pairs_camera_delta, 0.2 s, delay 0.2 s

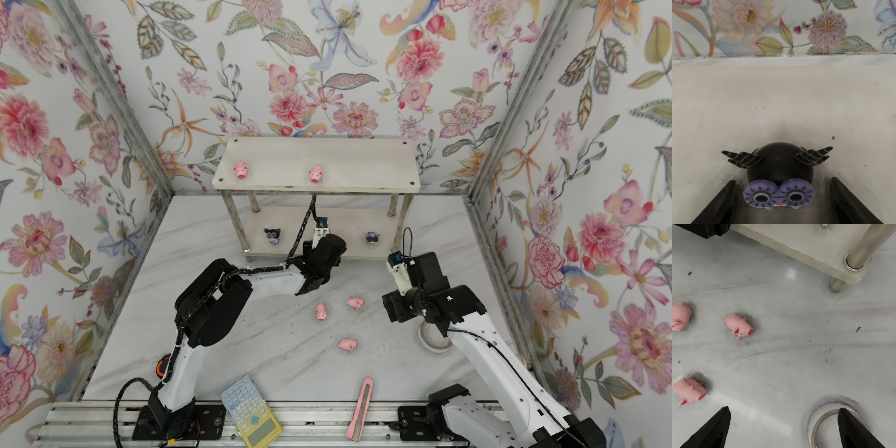R 159 184 798, -18 18 97, 92 -32 23, 75. L -41 59 992, 2 -37 93, 100 3 -1, 66. Camera 876, 0 -64 -77

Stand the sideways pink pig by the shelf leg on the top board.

R: position x=-28 y=-8 z=+25 rotation rx=+6.6 ry=+9.5 rz=+10.6 grip=+1 | L: position x=-14 y=-4 z=-57 rotation rx=-0.5 ry=+1.4 rz=+1.1 grip=+1
